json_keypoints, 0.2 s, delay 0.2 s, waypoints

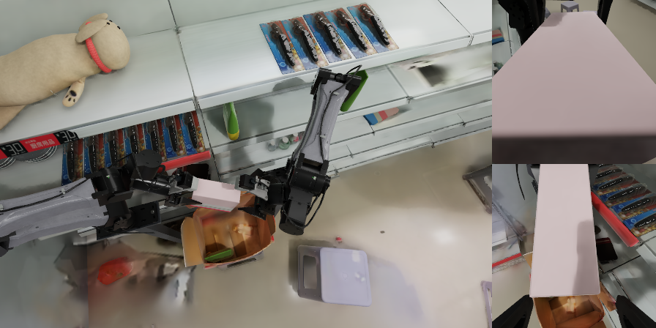R -62 -96 161, 34 74 -58, 91 -42 1, 81. L -16 34 135, -33 -79 -52, -93 38 1, 47. Camera -233 -52 816, 37 -10 -92, -27 -96 0
{"right": {"points": [-103.8, -185.4, 229.9, -108.5, -75.3, 160.5, -16.4, -117.5, 161.2]}, "left": {"points": [23.0, 128.8, 196.8, -47.5, 46.6, 135.3, 14.8, 21.2, 134.6]}}

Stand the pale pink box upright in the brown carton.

{"right": {"points": [-95.1, -160.3, 220.6, -99.4, -54.4, 148.5, -16.4, -89.1, 148.7]}, "left": {"points": [22.2, 128.8, 197.3, -26.9, 38.1, 134.9, -5.0, 29.5, 134.6]}}
